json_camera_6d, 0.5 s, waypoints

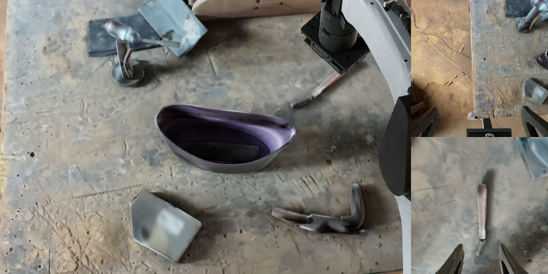R 218 -131 901, 16 30 94, 65 69 -32, 42. L -335 0 622, -1 -5 100, 100 -8 1, 93. Camera 859, -2 -40 -92
{"right": {"position": [0.218, -0.131, 0.901], "rotation": [0.747, -0.660, 0.084, 0.647, 0.690, -0.324], "gripper": 0.042}, "left": {"position": [-0.335, 0.000, 0.622], "rotation": [-0.081, -0.995, -0.050, 0.997, -0.082, 0.009], "gripper": 0.093}}

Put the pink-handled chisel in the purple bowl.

{"right": {"position": [0.221, -0.103, 0.960], "rotation": [0.740, -0.668, 0.085, 0.653, 0.682, -0.329], "gripper": 0.042}, "left": {"position": [-0.335, 0.000, 0.622], "rotation": [-0.081, -0.995, -0.050, 0.997, -0.082, 0.009], "gripper": 0.093}}
